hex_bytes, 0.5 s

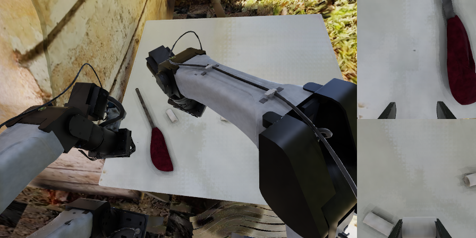R 6 468 306, 19 92 34, 87 1 -50, 33. L -198 473 173, 14 98 16, 99 -14 -1, 46. Camera 550, -8 87 49, 100 9 0

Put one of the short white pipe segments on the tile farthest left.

A636DB9DE8C289E656FFF8038047FD800800800808
